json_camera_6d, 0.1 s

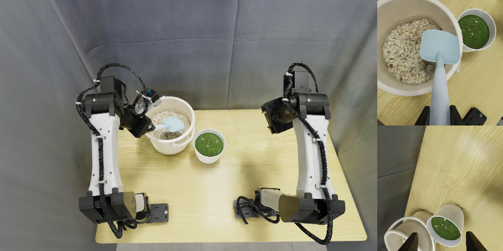R 274 -23 770, -8 11 99, 37 93 -7, 51. L -132 2 759, 46 20 87, 69 54 -49, 21. Camera 941, -1 -51 -86
{"right": {"position": [0.274, -0.023, 0.770], "rotation": [0.926, -0.357, 0.119, 0.367, 0.927, -0.074], "gripper": 0.051}, "left": {"position": [-0.132, 0.002, 0.759], "rotation": [0.564, -0.818, -0.112, 0.686, 0.540, -0.488], "gripper": 0.021}}

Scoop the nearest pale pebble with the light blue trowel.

{"right": {"position": [0.274, -0.023, 0.770], "rotation": [0.926, -0.358, 0.119, 0.368, 0.927, -0.074], "gripper": 0.051}, "left": {"position": [-0.146, -0.012, 0.773], "rotation": [0.617, -0.759, -0.207, 0.594, 0.623, -0.509], "gripper": 0.000}}
